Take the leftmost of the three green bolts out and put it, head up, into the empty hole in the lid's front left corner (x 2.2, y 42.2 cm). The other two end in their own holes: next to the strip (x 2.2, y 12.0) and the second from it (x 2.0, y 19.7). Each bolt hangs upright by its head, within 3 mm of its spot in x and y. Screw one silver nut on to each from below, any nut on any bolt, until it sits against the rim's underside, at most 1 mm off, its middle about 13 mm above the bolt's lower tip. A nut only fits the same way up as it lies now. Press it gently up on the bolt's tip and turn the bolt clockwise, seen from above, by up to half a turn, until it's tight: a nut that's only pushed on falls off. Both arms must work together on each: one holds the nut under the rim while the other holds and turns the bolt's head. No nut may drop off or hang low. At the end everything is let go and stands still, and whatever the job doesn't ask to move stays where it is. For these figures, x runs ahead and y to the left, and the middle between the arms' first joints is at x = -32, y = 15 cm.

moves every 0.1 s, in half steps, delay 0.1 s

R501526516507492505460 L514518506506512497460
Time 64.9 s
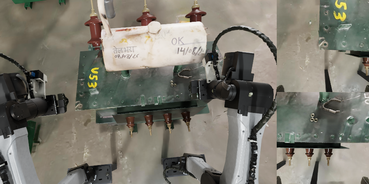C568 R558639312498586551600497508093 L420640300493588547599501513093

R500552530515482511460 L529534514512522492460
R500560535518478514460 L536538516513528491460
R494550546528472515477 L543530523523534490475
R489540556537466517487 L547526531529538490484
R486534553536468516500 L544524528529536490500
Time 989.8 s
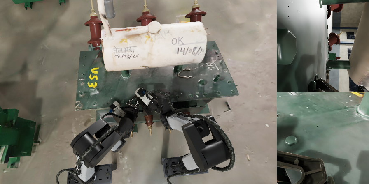C568 R493701323425546548556505583016 L492695323527519594507402518077

R500500500500500500490 L507478502507502493500
L507478502507504493500
L506478503507502493500
L507476502507502493500
L510476502507504493500
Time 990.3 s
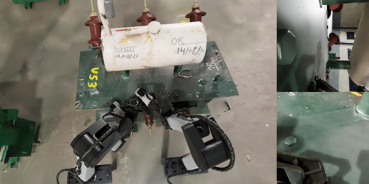C568 R493701323425546548556505583016 L492695323527519594507402518077

L507476502507502493500
L506476503507502493500
L507476502507502493500
L506476503507502493500
L507476502507502493500
L506476503507502493500
L506476503507502493500
R500500500500502500514 L506476503507502493500
R500500500500502500514 L508476503507502493500
R500500500500502500513 L508476503507502493500
L507476502507502493500
L506476503509502495500
L506476503509502495500
R499496499497490500508 L506476503509502495500
R499492499496482501508 L506476503509502495500
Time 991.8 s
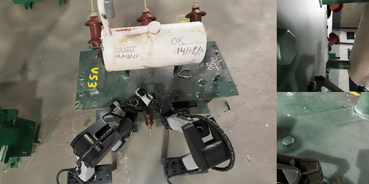C568 R493701324426546549557505582031 L492695323527519594507402518077

R496490498494474500505 L507476502509502495500
R493488495496466501500 L507476502509502495500
R493488495498458504509 L506476503509502495500
R493488493500452506508 L506476503509502495500
R493490490503448506500 L506476503509502495500
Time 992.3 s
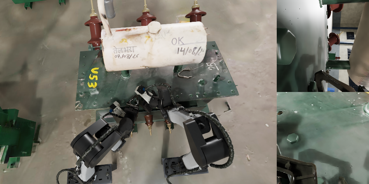C568 R493701324420549535545509589043 L492695323527519594507402518077

R494490487504444507500 L507476502509502495500
R494494484504444510500 L506476503509502495500
R495496480504442510500 L506476503509502495500
R497496476501444510500 L506476503509502495500
R498494474501444510500 L506476503509502495500
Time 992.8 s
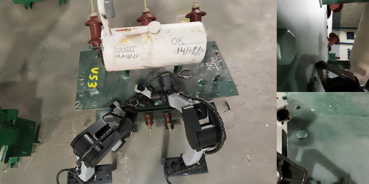C568 R491702326412547510515509598045 L492695323527519594507402518077

R504496472500458508495 L507476502509502495500
R508496471498474507495 L507476502509502495500
R511496474498488504500 L506476503509502495500
R509498483498494504500 L506476503509502495500
R505498490497496503460 L506476503509502495500
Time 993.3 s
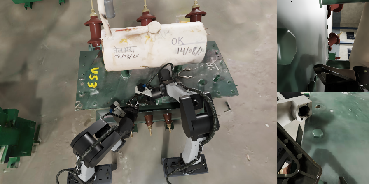C568 R491701323411544492495508600041 L492695323527519594507402518077

R505498493499498501460 L507476502509502495500
R504498499499500501482 L507476502509502495500
R504498499499500501484 L506476503509502495500
R504498499499500501484 L506476503509502495500
R504498499499500501484 L506476503509502495500
R504500499497514500490 L507476502509502495500
R503500500497528500490 L506478503509502495500
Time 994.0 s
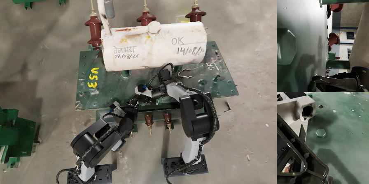C568 R491701323410543491494508599017 L492695323527519594507402518077

R504500502497540497490 L506478503509502495500
R507498505495548494490 L506476503509502495500
R507498507493552493490 L507476502509504495500
R508500506492554494490 L507476502509504495500
R508498506492554497490 L507476502509504495500
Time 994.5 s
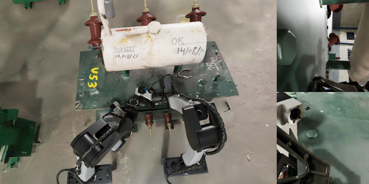C568 R492701323411544512516505599017 L492696323526519595507402518077

R508502506493554498490 L508474500509504495500
R508504506493554501490 L508474500509504495500
R510504508494554503490 L510474502507504493500
R510502508494556503490 L510474502507504493500
R510500508496556501490 L508474500507504493500
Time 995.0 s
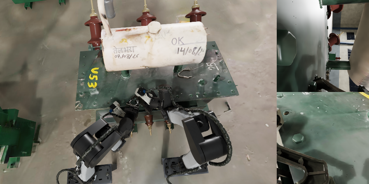C568 R492701323419544538545505589017 L492696323526519595507402518077

R511502506494542500490 L510474502507504493500
R510500505493528501490 L510472502507504493500
R510500505494516503490 L510472502507504493500
R508498500496512501490 L510472502507504493500
R500500500500500500490 L510472502507504493500
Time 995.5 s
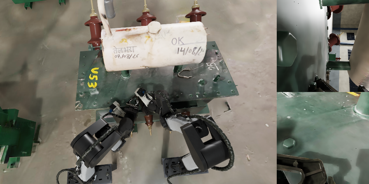C568 R493701324426545551559506580017 L492696323526519595507402518077

L510472502507504493500
L510472502507504493500
L510472502507504493500
L510470502507504493500
L510470502507504493500
L510472502507504493500
L510470502507504493500
L510470502507504493500
L510470502507504493500
L510470502507504493500
L510470502507504493500
R500500500500500500514 L510470502507504493500
R500500500500500500514 L510470502507504493500
R500500500500502500512 L510470502507504493500
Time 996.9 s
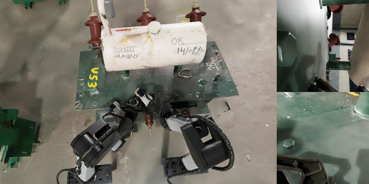C568 R493701324427545551560506580023 L492696323526519595507402518077

L508470503507504493500
L508468503509504495500
L508468503509504495500
R499494499497490500508 L510468502507504493500
R499490499496480498508 L510468502507504493500
R499488499496472498506 L510468502509504495500
R497486503499468496500 L513470502509506498500
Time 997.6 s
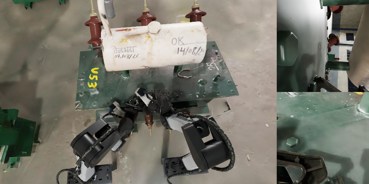C568 R492701323424546545555510583035 L492695323526519595505402518077

R500486506503462497510 L511468503509506498500
R496486498503454503509 L511468503509504498500
R493486493505446506505 L513470502509506498500
R492486488507444510500 L513468502509506498500
R491488484507440510500 L510468502510504496500
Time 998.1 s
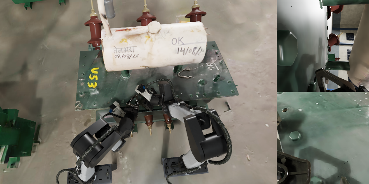C568 R493701325417549527536510593045 L492695323526519595506402518077

R490494480505440512500 L510470502509504495500
R491494478504440513500 L511468503509504495500
R494494473502440511500 L508468503509504495500
R500494470501458510494 L508468503509504495500
R504496469500474508494 L510468502509504495500
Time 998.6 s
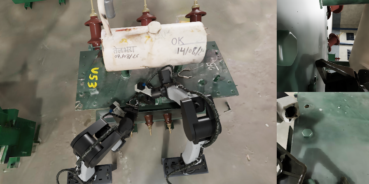C568 R491702326411546498502509600044 L492695323526519595506402518077

R507500472500488506500 L511468503509504495500
R504500483498494504500 L510468502509504495500
R500500492498496504460 L508468503509504495500
R500500494497498503460 L510468502509504495500
R500500497499500501482 L510468502509504495500
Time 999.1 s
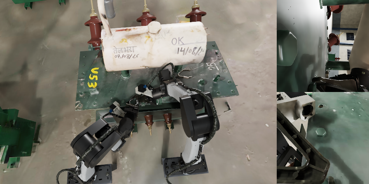C568 R492701323411544491494508599018 L492695323526519595506402518077

R500500497499500501483 L510468502509504495500
R500500497499500501483 L508470503509504495500
L508468503509504495500
R501500499499514501490 L510468502509504495500
R500500500497528500490 L510468502509504495500
R501498501497540497490 L510468502509504495500
R503498506496546493490 L510470502509504495500
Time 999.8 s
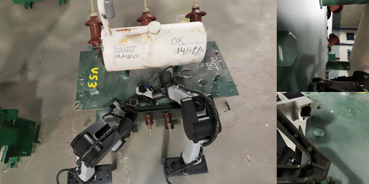C568 R492701323409542497500507600017 L492696323526519595506402518077

R503498506495550494490 L511468503509504495500
R504496507495552494490 L511468503509504495500
R504496507494554497490 L510468502509504495500
R504496507493554498490 L511466503509504495500
R504494507494554500490 L510468502509504495500
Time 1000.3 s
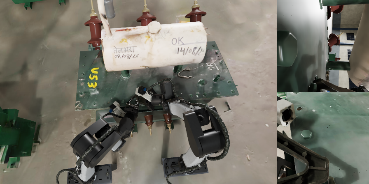C568 R492701323414545523528506596017 L492696323526519595507402518077

R507496507496554501490 L510468502509504495500
R507494507497554503490 L511466503509504495500
R507492507497556503490 L511466503509506495500
R507492507497542503490 L511466503507506493500
R507492507497528503490 L513464502507506493500
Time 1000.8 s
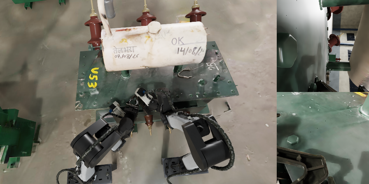C568 R493701323424546547555505583017 L492696323525519595507402518077

R507492505498516504490 L515464502507506493500
R506492503498510504490 L515466502507506493500
R500500500500500500490 L514466501507506493500
L513466502507506493500
L513466502507506493500
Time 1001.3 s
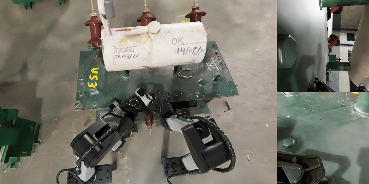C568 R493701323427546550559507580017 L492695323525519595507402518077

L513466502507506493500
L514466501507506493500
L513466502507506493500
L513466502507506493500
L513466502507506493500
L514466501507506493500
L513466502507506493500
L513466502509506492500
L513468502507506493500
R500500500500502500514 L514466501507506493500
R500498500500502500513 L514468501507506493500
R501498501500502500511 L513468502507506493500
L513468502507506493500
L513468502507506493500
L513468502507506493500
R499494499499490501509 L513468502507506493500
R499492499497480500509 L513468502507506493500
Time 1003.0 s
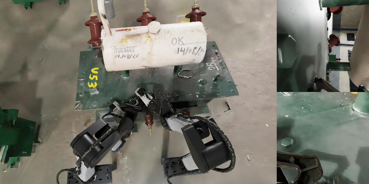C568 R493701324428547551560507580031 L492695323525519595507402518077

R496490498497470500505 L514468501507506493500
R493486495499464501500 L514468501507506493500
R490488495501456504508 L514468501507506493500
R490486492504450507508 L513468502507506493500
R489486491505446509505 L513468502507506493500
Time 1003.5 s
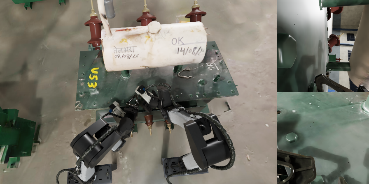C568 R494701324421550536547509588043 L492695323525519595507402518077

R489486488507442510500 L513468502507506493500
R489490485505440512500 L513468502507506493500
R489492483506440513500 L513468502507506493500
R492492480504440513500 L513468502507506493500
R494492476504440513500 L514468501507506493500
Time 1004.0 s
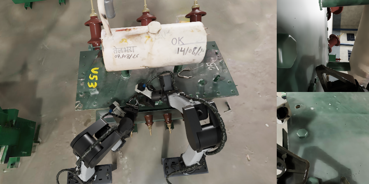C568 R492702326413548510517510598045 L492695323525519595507402518077

R498496474502456511494 L514468501507506493500
R503500470501474510494 L513468502507506493500
R504500472500486508500 L513470502507506493500
R502500482500492506500 L513470502507506493500
R502500490500496506460 L514470501507506493500
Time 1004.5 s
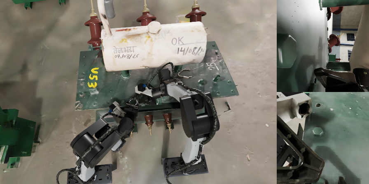C568 R492701323411545492495509599040 L492695323525519595507402518077

R500502497500498506460 L513470502507506493500
R500502500501500504483 L513470502509506492500
R500502500501500504485 L513470502509506492500
R500502500501500504485 L514470501509506492500
R500502500501500504485 L514470501509506492500
R500506500500514503490 L513470502509506492500
R500510500500528503490 L511470501509506492500
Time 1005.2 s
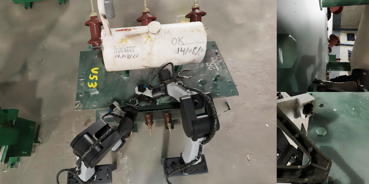C568 R492701322411544491494509599016 L492696323525519595507402518077

R500508503501540499490 L513470502509506492500
R503506506497546494490 L514470501509506492500
R501506507495550491490 L514468501509506492500
R502506509493552493490 L514470501509506492500
R502506509493554493490 L514470501509506492500
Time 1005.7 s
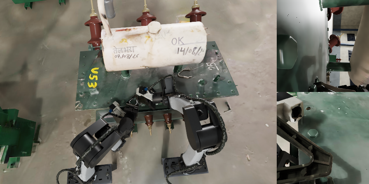C568 R492701323410543512516506598015 L491696323525520595508402518077

R504504510493554495490 L514468501509506492500
R504504510494556497490 L514470501509508492500
R505502512494556500490 L514470501509508492500
R505502512496556501490 L516470499509508492500
R507500510496556501490 L514470498509508492500
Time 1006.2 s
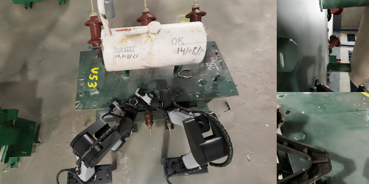C568 R493701323419545538545506589015 L491696324524520595508402518077

R507500510497542500490 L516472496509508492500
R507498510497528500490 L516472496509508492500
R507500507497518500490 L516472496509508492500
R505498506500512500490 L516472494509508492500
R500500500500500500490 L516474494509508492500
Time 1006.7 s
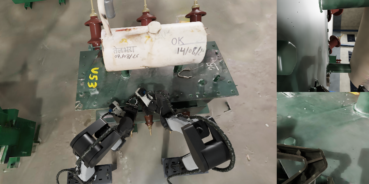C568 R493701323426545550559508580015 L491696324524520595508402518077

L516474494509508492500
L516474494509508492500
L516474494509508492500
L516474494509508492500
L516474494509508492500
L514474495509508492500
L514474495509508492500
L514474495509508492500
L514474495509508492500
L514474495509508492500
L514474495508508490500
L509474498508506490500
L506474497509506489500
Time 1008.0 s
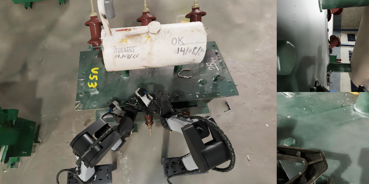C568 R493701323426545550560508580015 L491696324524520595508402518077

L506474497508506490500
L506474497509506489500
L506474497509506489500
L506474497509506489500
L506474497509506489500
L506474497509506489500
L506474497509506489500
L506476497509506489500
L506476497509506489500
L506474497509506489500
L506474497509506489500
L506476497509506489500
R494472511511500506490 L506476497509506489500
R489442521522500512490 L506476497509506489500
R489442521521500511490 L506476497509506489500
R489444521521500511490 L506474497509506489500
R489444521521500511490 L506476497509506489500
R489444521521500511490 L506476497509506489500
R489444521521500511490 L506476497509506489500
R489444521521500511490 L506476497509506489500
R489444521521500511490 L506476497509506489500
R491446519521500511490 L506476497509506489500
R491446519521500511490 L506476497509506489500
R492452518518500508490 L504476496509506489500
R492458515515500508490 L500474494509504489500
R494464514514500506490 L496476493508504490500
R492466512512500508490 L496476493508504490500
R492466512514498506490 L496476493508504490500
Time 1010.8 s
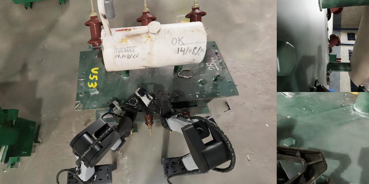C568 R493701323427546550560508580015 L491696324525519595508402518077

R494466514514498506490 L496476493508504490500
R494466514514498506490 L496476493508502490500
R492466512514498506490 L495476494508502490500
R491466511514498506490 L495476494509502492500
R492466512514498506490 L495476494509502492500
R492466512514498506490 L495476494509502492500
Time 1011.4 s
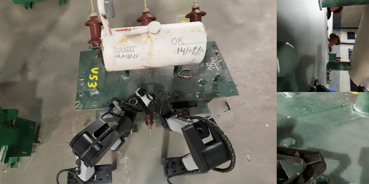C568 R493701323427546550560509580015 L491696324526519594508402518077

R492466512514498506490 L495476494509502492500
R492466512514498506490 L495476494508502490500
R492466512514498506490 L495476494508502490500
R494466514514498506490 L495476494508500490500
R492468512514498506490 L492476494509500492500
R492468512514498506490 L487476495509500492500
R491468511514498506490 L487476495509500492500
R492468512514498506490 L487476495509500492500
R492468512514498506490 L487476495509500492500
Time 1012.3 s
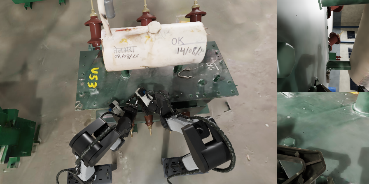C568 R493701323427546550560509580015 L491696324528519594508402518077

R492468512514498506490 L487476495509498492500
R492468512514498506490 L487476495509498492500
R492468512514498506490 L489476497509498492500
R492468512514498506490 L487476495509498492500
R491468511514498506490 L487476495509498492500
R491468511514498506490 L485492495503494497513
R494470511513498505490 L482508492499492501513
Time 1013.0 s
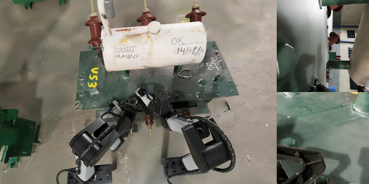C568 R493701323427546550560509580015 L491695324528519594508402517079

R502496509503502500490 L479512489497492503508
R511516506497506494490 L479518486494492505500
R514526503493506493490 L479520486494492505500
R511526503493506493490 L472520472494492505500
R511526503493506493490 L468520462494492505500
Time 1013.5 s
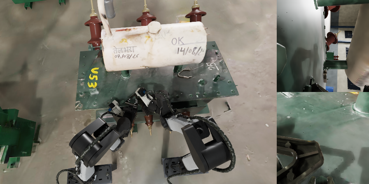C568 R493701323427546550560509580015 L491694323528517594506401516089

R511526503493506493490 L461520457494492505500
R511526503493506493490 L455522468493488507500
R511524503493506493490 L450532475490486509500
R511524503493506493490 L452532476490486509500
R510524502493506493490 L453534475487486509500
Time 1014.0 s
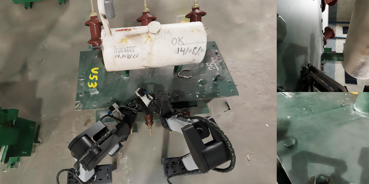C568 R493701323427546550560509580015 L492692318533515593505401514090

R510524502493504493490 L453534475487486509500
R510524502493504493490 L453536475487486509500
R510524502493506493490 L453542475485488511500
R510524502493504493490 L453550481482486513500
R510524502493504493490 L452548486485484513500
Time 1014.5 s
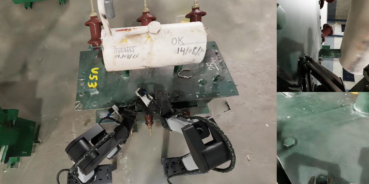C568 R493701323427546550560509580015 L492690314536514592503401514090

R510524502493504493490 L454546491485484513500
R510524502493504493490 L452552492485484516500
R510524502493504493490 L452552492485484516500
R510524502493504493490 L451552493485482516500
R510522502495504494490 L451552493485482516500
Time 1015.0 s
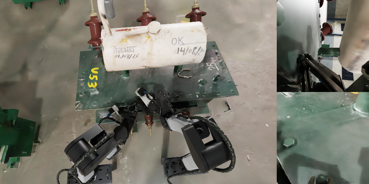C568 R493701323427546550560509580015 L493690314537513592502401513090

R511522501495506494490 L451552493485482516500
R510522502495506494490 L451552493485482516500
R510522502495506494490 L451552493485482516500
R510522502495506494490 L451552493485482516500
R511522501495506494490 L455548495487484515500
R510522502495506494490 L466540498488486511500
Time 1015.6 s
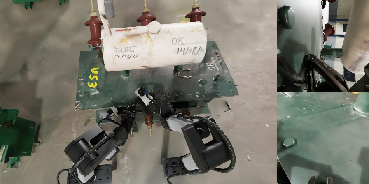C568 R493701323427546550560508580015 L491691313535516592504401515090

R510522502495506494490 L476534500490490509500
R511522501495506494490 L482532501490492509500
R510522502495506494490 L482532501490492509500
R510520502495506494490 L482532501490492509500
R510522502495506494490 L483532499490494509500
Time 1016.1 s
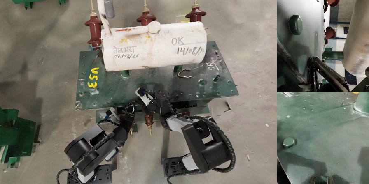C568 R493701323427546550560508580015 L489692313533516593504401516090

R510522502495506494490 L483532499491494511500
R511522501495506494490 L483532499491494511500
R510520502495506494490 L483532499491494511500
R510522502495506494490 L483532499491494511500
R510522502495506494490 L483532499491494511500
R511522501495506494490 L486530499490494509500
R511522501495506494490 L489526499491496508500
R511522501495506494490 L492524500491498508500
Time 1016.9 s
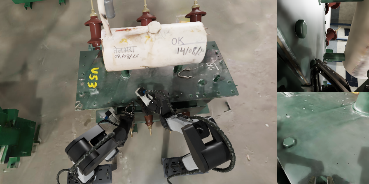C568 R493701323427546550560508580015 L488693313531517593504402517090

R510520502495506494490 L492524500491498508500
R511522501495506494490 L493524498491498508500
R510520502495506494490 L493524498491498508500
R510520502495506494490 L493524498491498508500
R506522492492502497490 L496524498491500508500
R501526483489498497490 L496524498491500508500
R501526483489498497514 L496524498491500508500
R502526485489498497511 L496524498491500508500
R502524485489498497509 L496524498491500508500
R500526476487496498500 L496524498491500508500
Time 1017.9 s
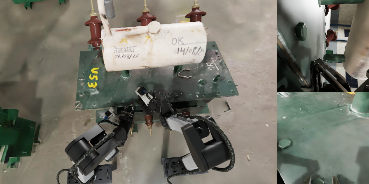C568 R493701325428546552561507579026 L488693313530517594504402517090

R500526473486496499500 L497524497491500508500
R500526473486494499500 L497524497491500508500
R500506473488486511500 L499522484493500507500
R500486473490478522500 L498520472493500507500
R520474463492480521500 L498518462493500507500
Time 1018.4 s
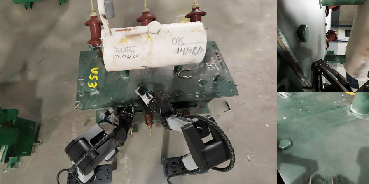C568 R494701325426545551560508580026 L487694312529518594505402518090

R536468448492484515500 L502510458494500505500
R543466428490484509500 L502500463
R541478411484482506500 L501494469
R534502410477482502500 L500498476
R521526413470482500500 L499500482
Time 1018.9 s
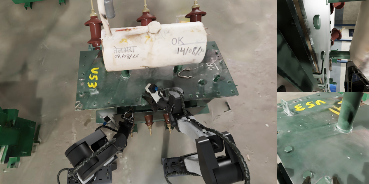C568 R503687325424534555560505580026 L487695305530522593508402520090

R515536416469482501500 L499498484
R514536420469482501500 L501496486
R512534424470484503500 L502496485499498499500
R506530427473484503500 L503496486
R500528429474484504500 L502498487
